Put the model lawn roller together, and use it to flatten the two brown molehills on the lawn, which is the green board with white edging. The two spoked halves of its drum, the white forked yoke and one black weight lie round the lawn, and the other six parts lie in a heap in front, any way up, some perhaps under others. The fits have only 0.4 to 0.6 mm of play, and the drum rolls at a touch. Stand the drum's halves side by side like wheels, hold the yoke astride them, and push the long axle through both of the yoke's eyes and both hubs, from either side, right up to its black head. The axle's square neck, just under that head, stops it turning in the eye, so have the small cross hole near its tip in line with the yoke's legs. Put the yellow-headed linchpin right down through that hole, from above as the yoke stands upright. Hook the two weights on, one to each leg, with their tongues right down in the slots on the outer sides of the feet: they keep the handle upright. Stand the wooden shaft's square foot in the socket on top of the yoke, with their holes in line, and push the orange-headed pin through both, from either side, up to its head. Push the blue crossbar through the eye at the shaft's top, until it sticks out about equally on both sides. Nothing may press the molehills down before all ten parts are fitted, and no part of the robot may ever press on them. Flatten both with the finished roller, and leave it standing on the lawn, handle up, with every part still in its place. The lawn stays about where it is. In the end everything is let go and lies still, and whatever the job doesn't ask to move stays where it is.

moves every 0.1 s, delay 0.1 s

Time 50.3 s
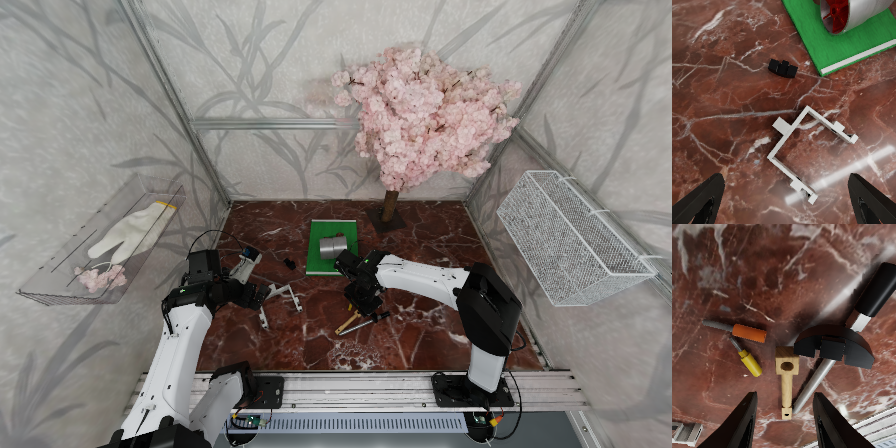C551 R515689312491599493564500423040 L437664322523582552591500459096

R503530503
R499529504
R497525503
R497521502
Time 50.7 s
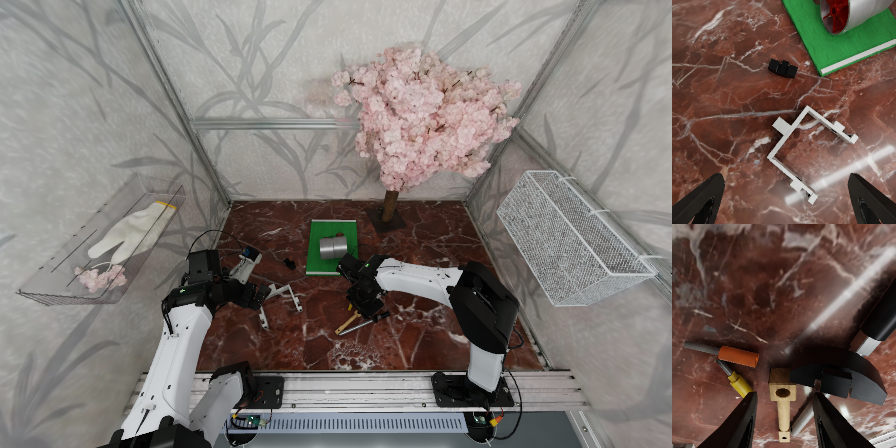C551 R516696312491599493563500422040 L437664322523582552591500459096

R498515501
R499512501
R500510500
R501510499
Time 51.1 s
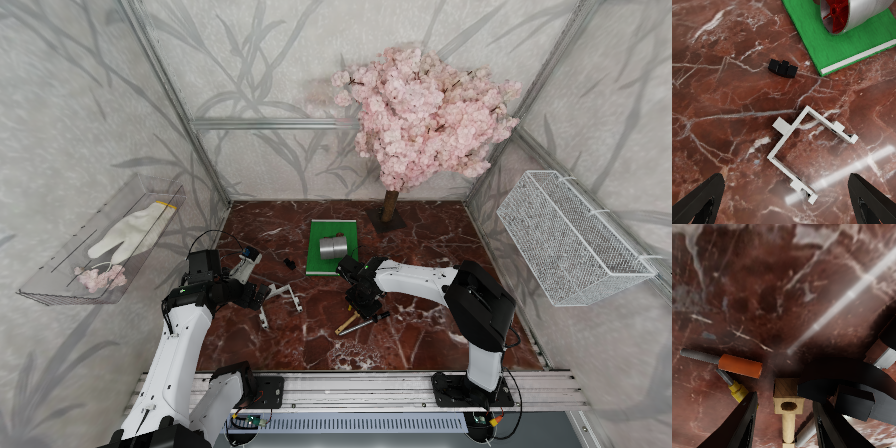C551 R515697313490599494563502423040 L437664322523582552591500459096

R501510499
R501510499499499497500
R501509499
R500505499
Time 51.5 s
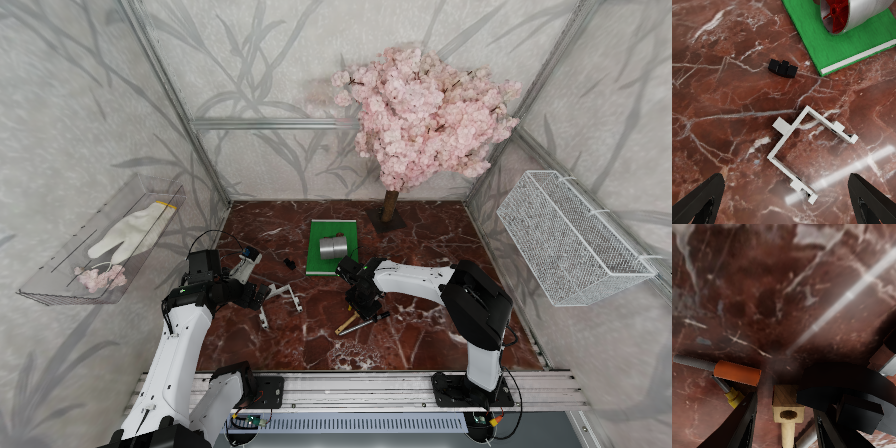C551 R516699312492599493564500423040 L437664322523582552591500459096

hold
hold
hold
R499500501500500500460
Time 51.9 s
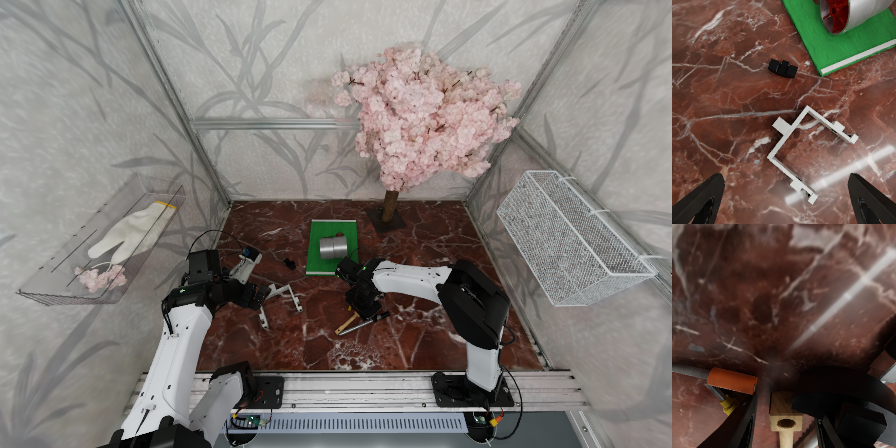C551 R516700312493599493564499423040 L437664322523582552591500459096

R499499500500500500460
R499499500500500500481
R500499499500500500481
R500499499500500500480
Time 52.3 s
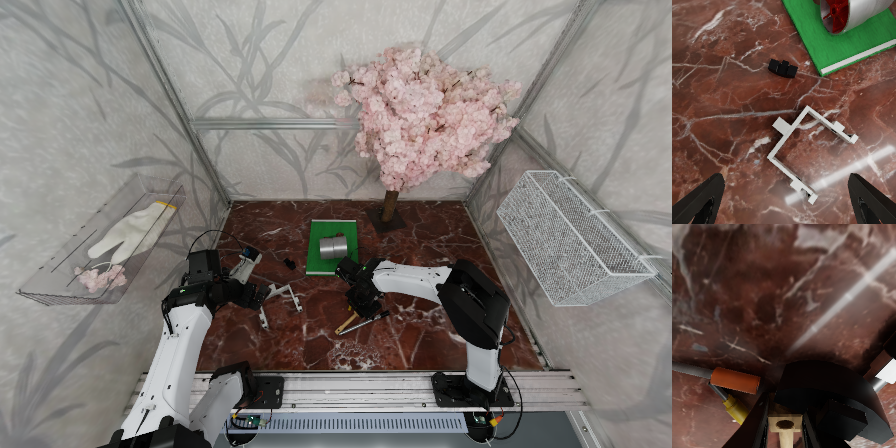C551 R516699313492599494564500423021 L437664322523582552591500459096

hold
R500491498
R499483497
R499472497
R498461498
R497465499
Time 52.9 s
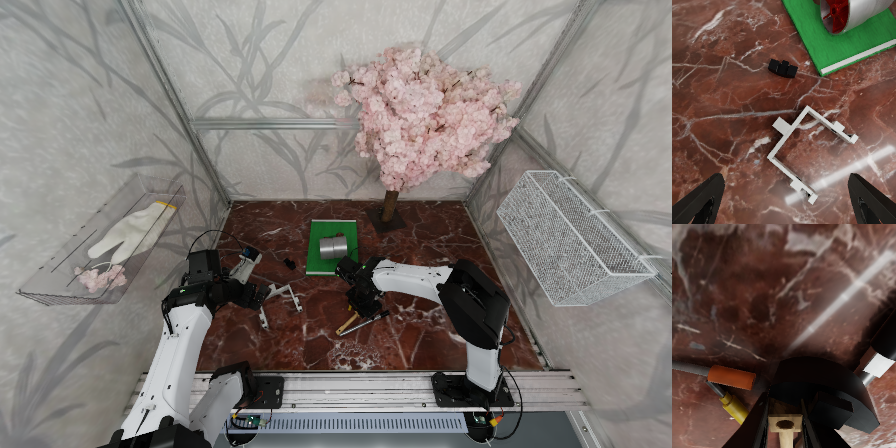C551 R516697312494600492564498423021 L437664322523582552591500459096

R497472499
R499482497
R499487497
R497488499
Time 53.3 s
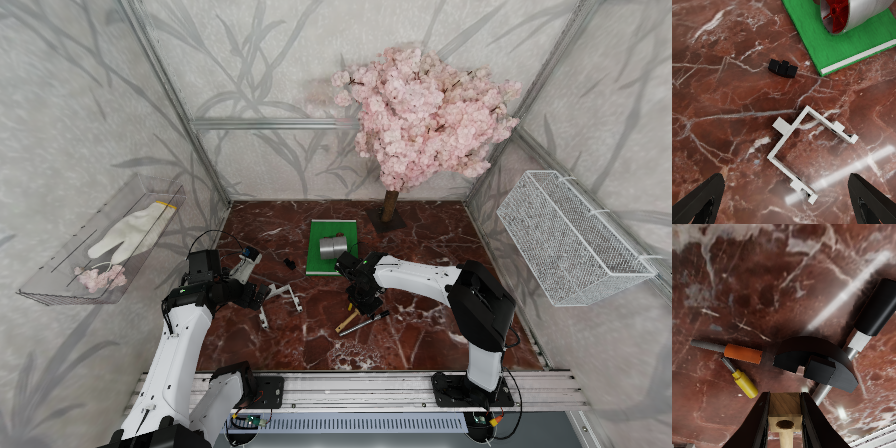C551 R516693312494600492564497423021 L437664322523582552591500459096

R496487499
R496488500502499503490
R496490501
R497495501
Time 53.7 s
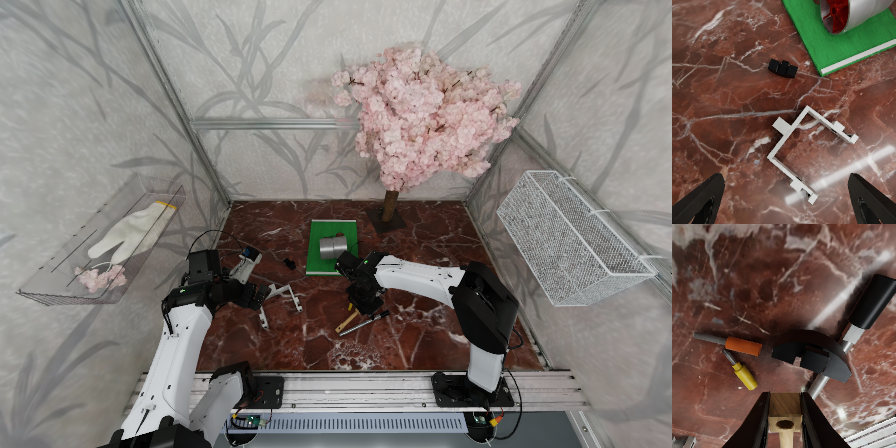C551 R516690312493600494564500423021 L437664322523582552591500459096

hold
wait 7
R505492500
R510483501500501500490
R531479498500503500490
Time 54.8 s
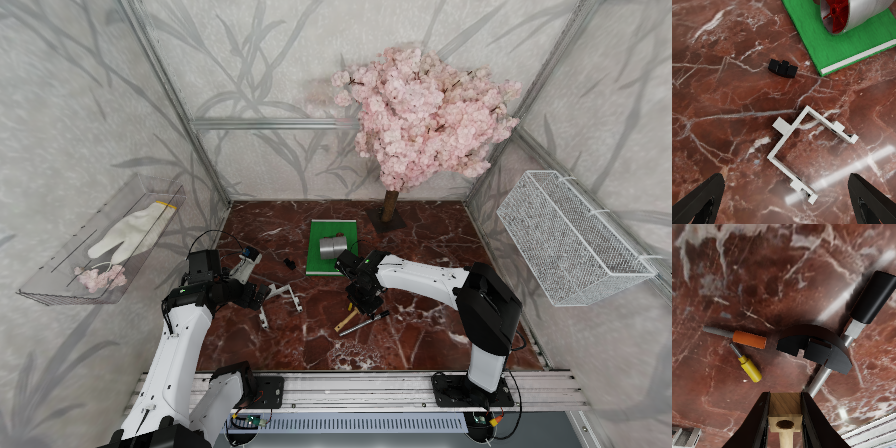C551 R516689312493600494564500423021 L437664322523582552591500459096

R549475496500505501490
R569482493499507500490
R579491489497507499490
R580502487497505498490
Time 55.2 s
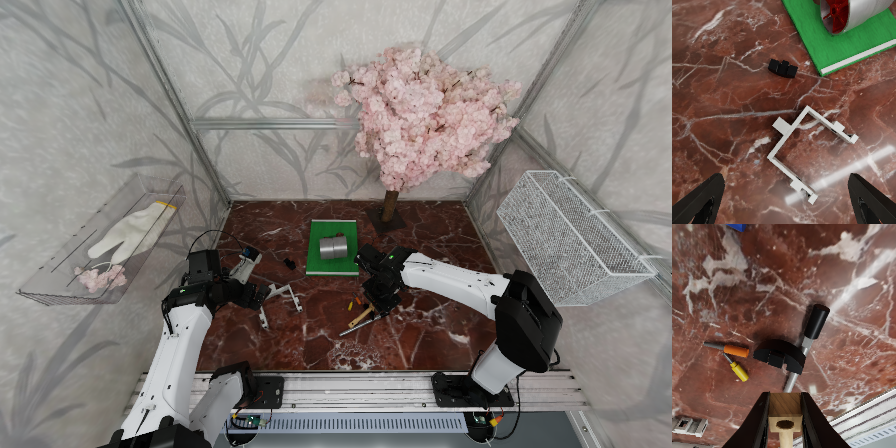C551 R536681311490599496557502418021 L437664322523582552591500459096

R579507486497504499490
R574517487497503499490
R571525487498503500490
R554534490
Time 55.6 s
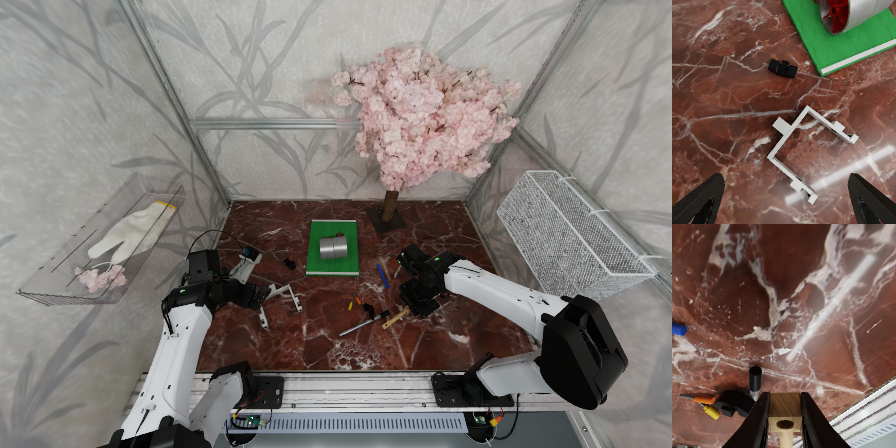C551 R562686307492599494548498412021 L437664322523582552591500459096

R539538494500498501490
R519533500502496501490
R509529504503496501490
R504522505502497501490
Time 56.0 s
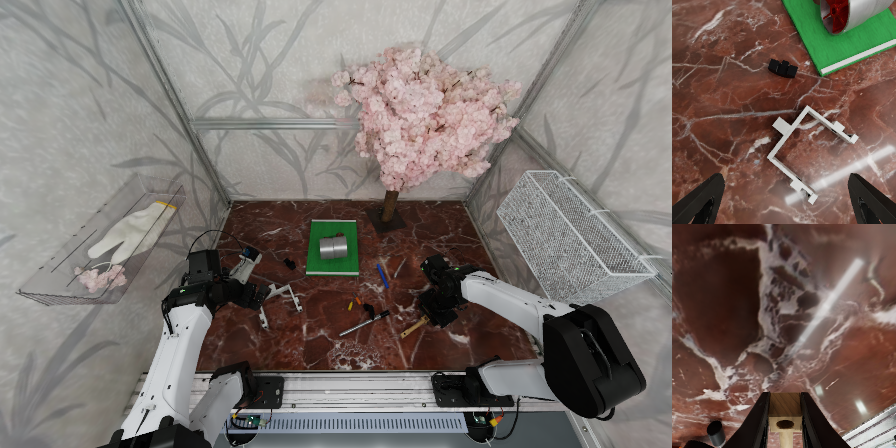C551 R568695305492599493550498413021 L437664322523582552591500459096

R503518504
R503513502
R503509499
R503507498
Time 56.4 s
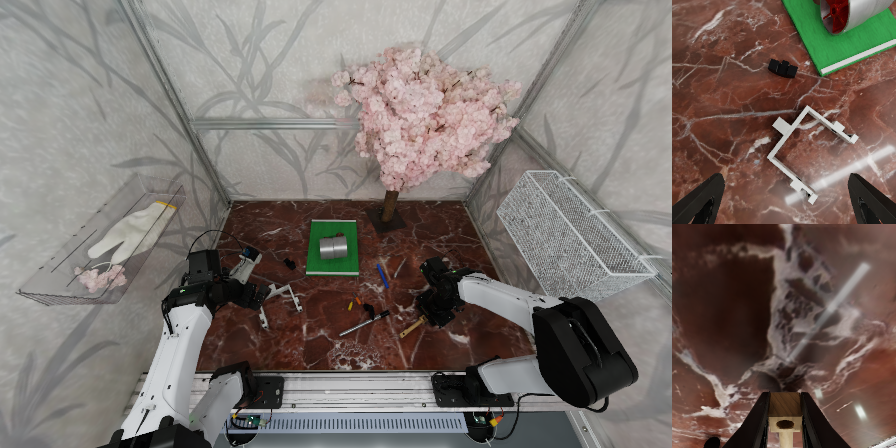C551 R568697307491599495551501414021 L437664322523582552591500459096

R504507496
R504507496
R504507495
R503505496
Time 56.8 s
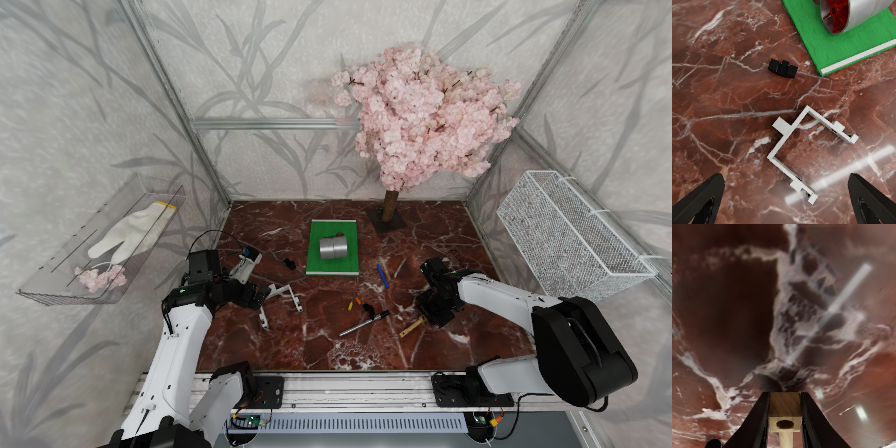C551 R569698307491599495551500414021 L437664322523582552591500459096

R502503498
hold
hold
hold
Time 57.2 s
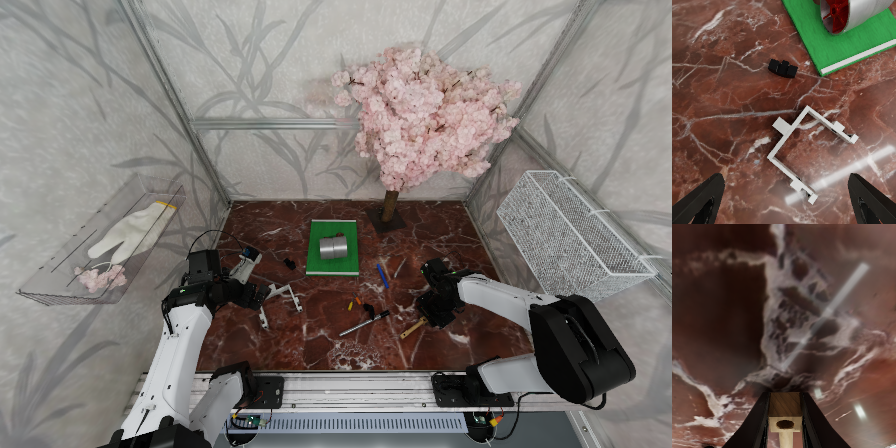C551 R569699306491599494551500414021 L437664322523582552591500459096

hold
R499500499500501500520
R499500500500501501520
R499500500500501501518
hold
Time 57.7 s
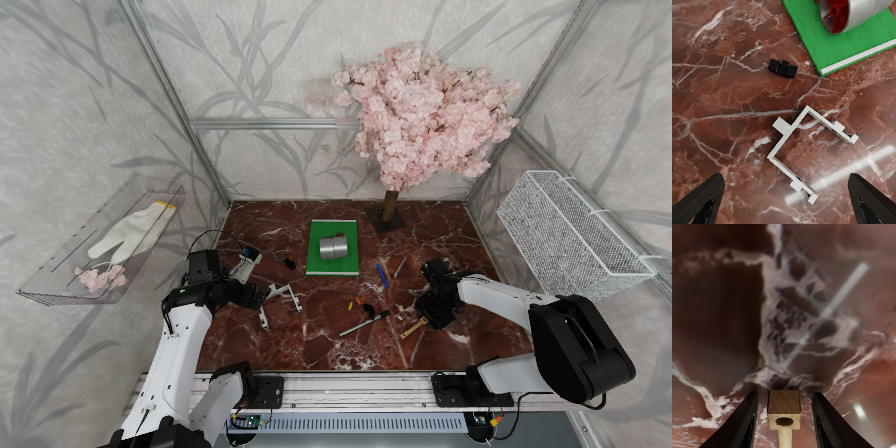C551 R569699306491599494551499414039 L437664322523582552591500459096

R498490500
R498480500
R488468503503491499500
R477459509507483498500
R462466514513468496496
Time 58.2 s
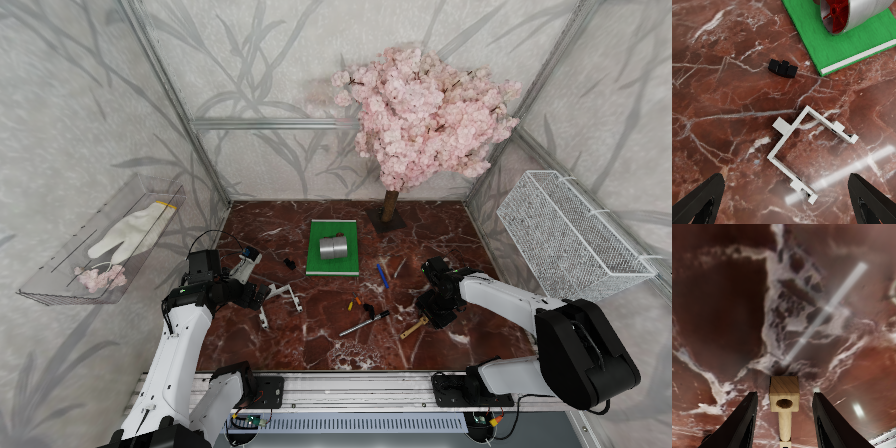C551 R566693307491599496556502417039 L437664322523582552591500459096

R455477514516458494500
R448486517519452492494
R441488525522450492500
R434488532525448493494
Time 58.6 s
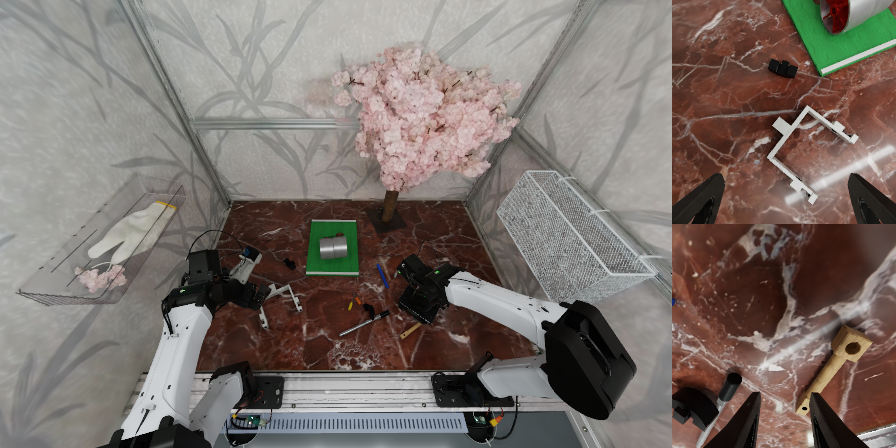C551 R547688310495600508590508458033 L437664322523582552591500459096

R430487536526447494500
R432486536527447495494
R434485535527446495500
R442487531526450496495
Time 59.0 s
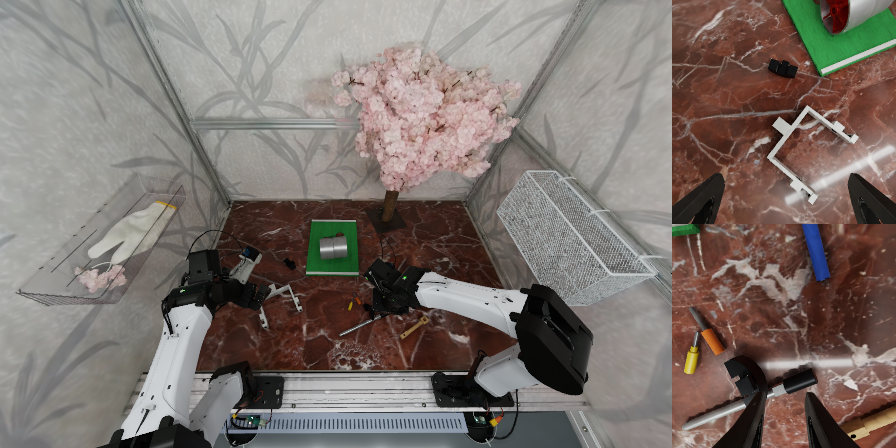C551 R530688316492597522600507505027 L437664322523582552591500459096

R447489529524454497500
R461496523518469499500
R471502519513481500500
R480499514510491501500
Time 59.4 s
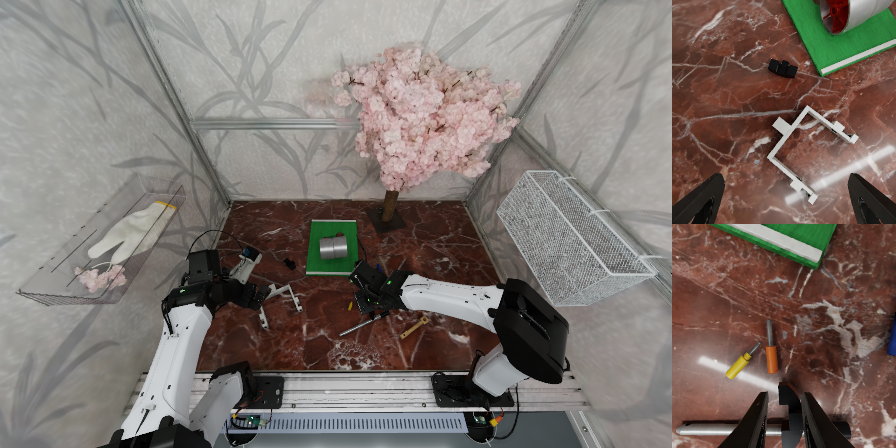C551 R519690321485594532591500541024 L437664322523582552591500459096

R484496511508495502500
R487492509506497503500
R489492507505498502500
R491493506505498502500
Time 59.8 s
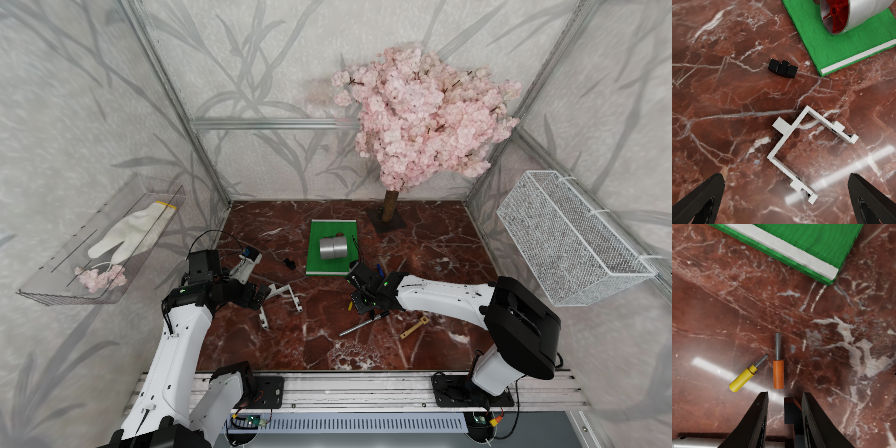C551 R518690322484593534590500543024 L437664322523582552591500459096

R491493506505498502500
R492494506504499502500
R494495504503499502500
R495496503
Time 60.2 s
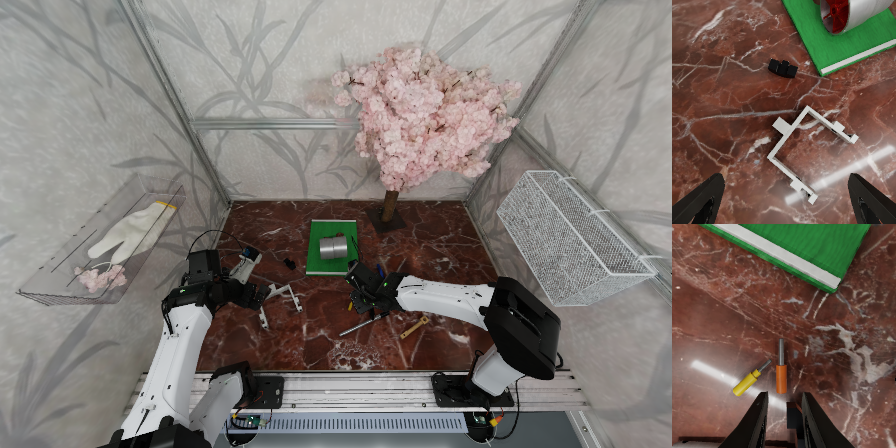C551 R517689323483592536590499544024 L437664322523582552591500459096

R497497502
R498497501
hold
hold
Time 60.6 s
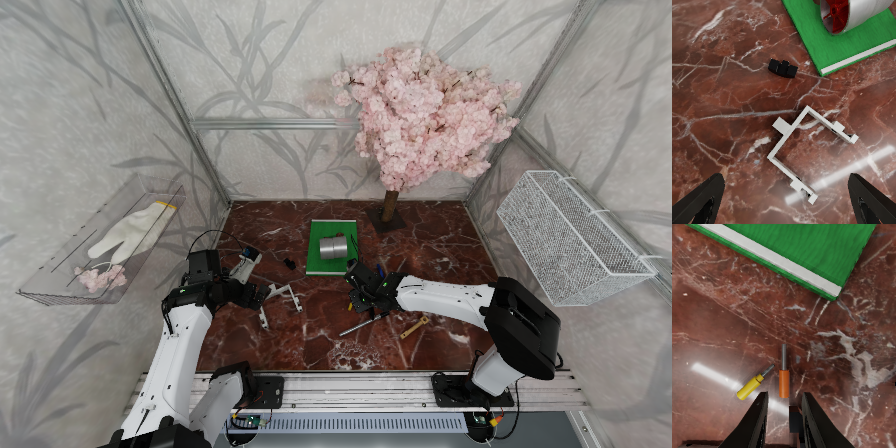C551 R516688323482591537589500545024 L437664322523582552591500459096

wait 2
R500512500
R499525500499499500500
R500531499
R504535496
R505527496
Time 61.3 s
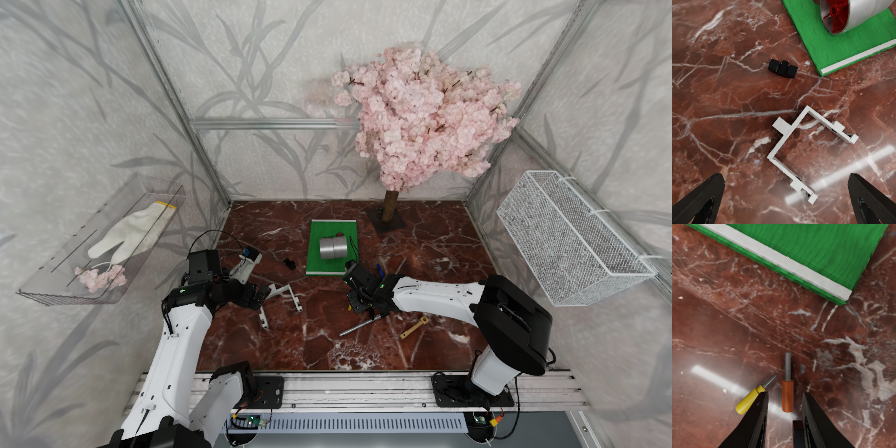C551 R515694324482591537589499545024 L437664322523582552591500459096

R503519498
R502513498
R504511497
R506511495
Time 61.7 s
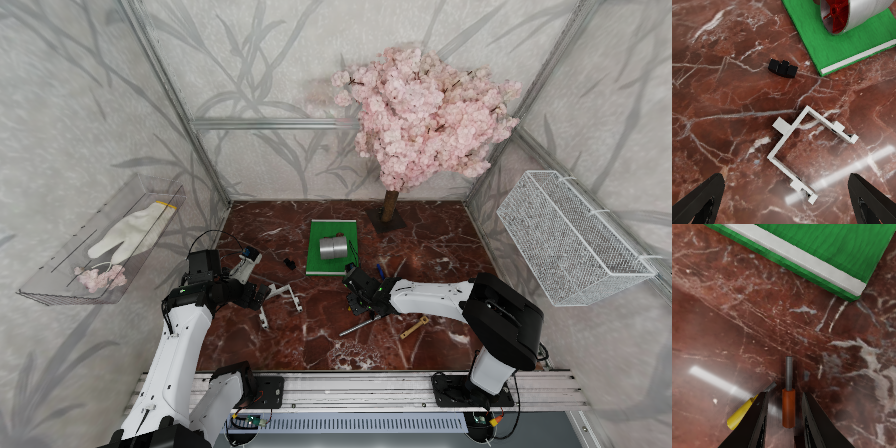C551 R514696325480590538589500545024 L437664322523582552591500459096

R507511495498500498500
R507512494498500498500
R507512494497500497500
R506510495498500498500
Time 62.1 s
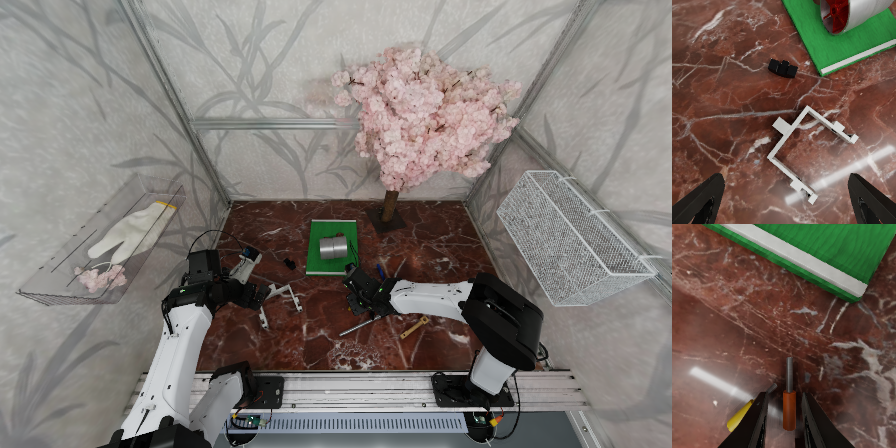C551 R515698324481590538589500545024 L437664322523582552591500459096

R504506497
R503502498
hold
R501500499
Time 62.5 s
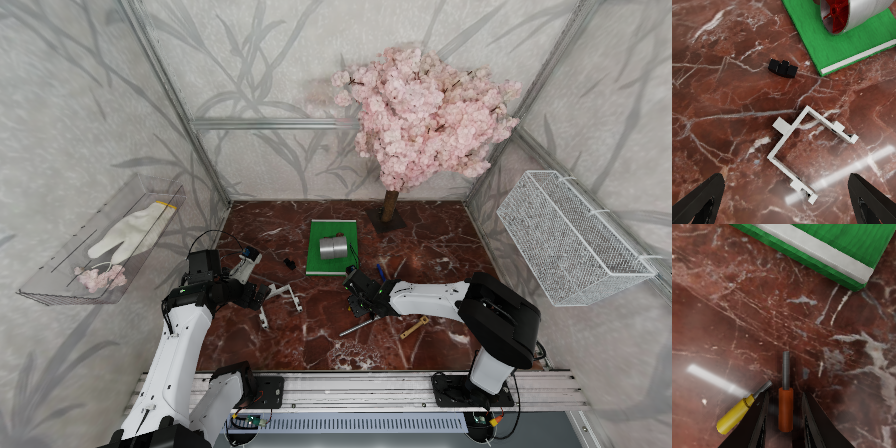C551 R515699324482591538589499545024 L437664322523582552591500459096

R501500499
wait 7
R501500498499500499477
R501500498499500499477
R502500499500500499491
